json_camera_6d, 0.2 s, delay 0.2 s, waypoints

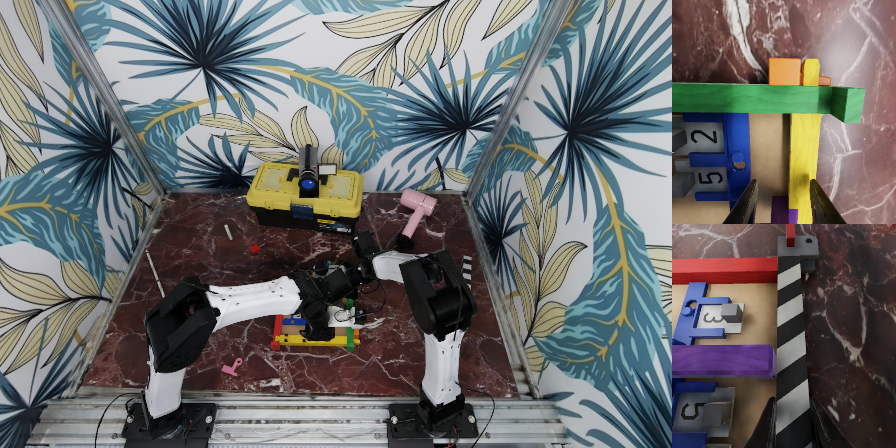R -24 192 958, -72 43 55, 1 -78 62, 22. L -24 286 864, 19 62 76, 1 77 -64, 36. Camera 898, 2 -62 -79
{"right": {"position": [-0.024, 0.192, 0.958], "rotation": [-0.694, -0.452, -0.560, 0.007, -0.782, 0.623], "gripper": 0.022}, "left": {"position": [-0.024, 0.286, 0.864], "rotation": [0.982, -0.127, -0.143, 0.007, 0.772, -0.636], "gripper": 0.036}}

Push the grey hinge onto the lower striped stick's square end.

{"right": {"position": [-0.027, 0.193, 0.959], "rotation": [-0.695, -0.455, -0.557, 0.014, -0.783, 0.622], "gripper": 0.009}, "left": {"position": [-0.022, 0.277, 0.837], "rotation": [0.973, -0.130, -0.189, -0.022, 0.765, -0.643], "gripper": 0.036}}
